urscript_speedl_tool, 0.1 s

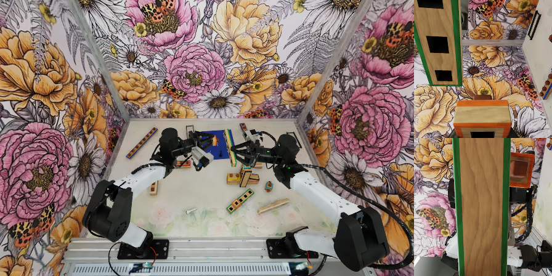R 105 558 399, -99 0 14, 1 100 4, 31. L 23 588 486, 91 5 41, -3 100 -5, 30. Camera 866, 1 77 64, 100 -1 0

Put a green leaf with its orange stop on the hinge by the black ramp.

speedl(in_tool([0.000, 0.000, 0.000, 0.01, -0.02, -0.01]), a=5) # right
rq_move(255) # right
speedl(in_tool([-0.003, -0.011, 0.002, 0.00, 0.00, 0.00]), a=5) # left
rq_move(255) # left
